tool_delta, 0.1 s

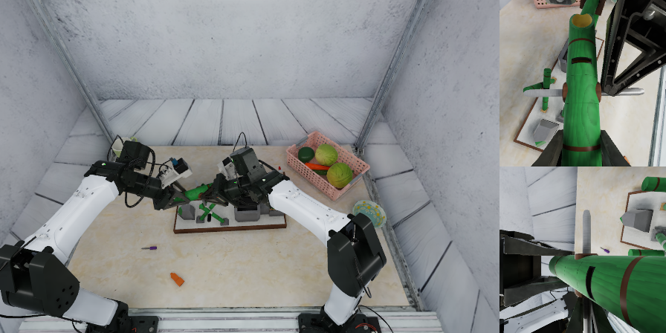R -133 644 431, -86 50 8, 51 86 7, 8. L -198 651 437, 69 70 19, 38 -13 -91, 34. Camera 881, 0 76 65, 100 0 0

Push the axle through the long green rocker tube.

R498499499499503501497 L502503500498501500466
